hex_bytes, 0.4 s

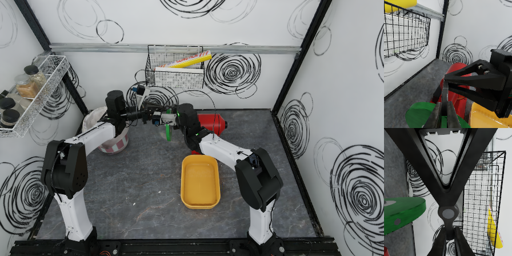R -69 604 624, -37 20 90, 6 -97 24, 12. L -125 602 616, 94 8 33, 34 -22 -91, 8. Camera 883, 1 76 64, 100 -1 0

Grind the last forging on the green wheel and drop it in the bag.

7F37AF8107FD8057F5FFF7AD7ED8087FB80A7FDFFF
